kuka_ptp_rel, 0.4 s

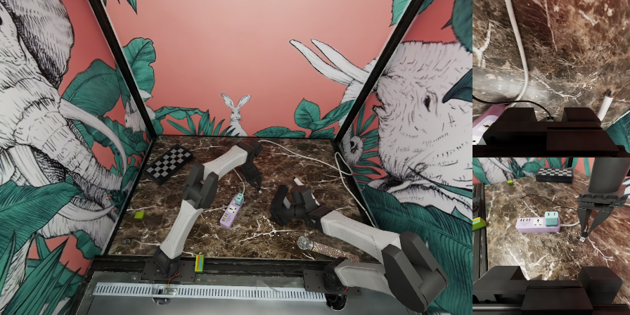R joints 33 73 31 -4 -24 -22, 223 -96 58, 31 69 -65, 91 -42 -2, 36. L joints -34 137 121 -64 12 -63, 363 -31 59, 3 -28 -96, 47 -85 26, 12. Camera -134 48 852, 65 4 -76, 7 -100 1

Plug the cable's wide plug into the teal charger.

R: GRIP(35.7)
L: PTP_REL {A1 -3.63, A2 -17.81, A3 -21.43, A4 19.31, A5 -9.86, A6 15.96}
L: GRIP(0.0)
